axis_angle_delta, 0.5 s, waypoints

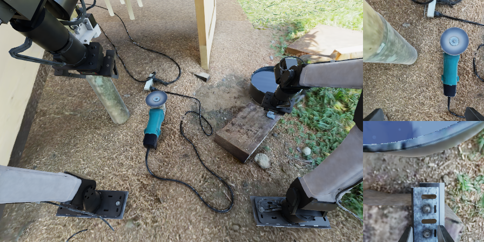R 373 -354 76, 28 -19 -94, -44 -90 5, 28. L 274 255 334, 47 0 -88, -2 -100 -1, 92. Camera -78 4 586, 61 4 -79, 4 -100 -2

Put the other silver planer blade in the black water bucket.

right position: -0.2 0.0 2.7; rotation: 0.32 0.90 -0.30 0.7; gripper: 1.9
left position: 0.0 0.0 0.0
